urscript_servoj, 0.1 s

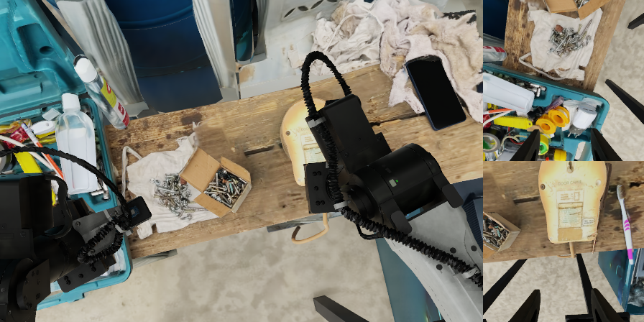R joints 14 92 84 -75 2 21, 304 -178 167, 15 1 -99, -11 -99 -3, 50. L joints -10 88 81 -69 7 64, 310 172 175, 22 -16 -96, -95 -27 -17, 50. Camera 245 -28 818, 19 -4 -98, -22 -98 0
servoj([0.2499, 1.6018, 1.4743, -1.3017, 0.0283, 0.3591]) # right
rq_move(119) # right
servoj([-0.1798, 1.5293, 1.4140, -1.2051, 0.1247, 1.1199]) # left
rq_move(119) # left

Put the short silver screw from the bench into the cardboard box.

servoj([0.2293, 1.5664, 1.4766, -1.2900, 0.0527, 0.3226]) # right
rq_move(120) # right
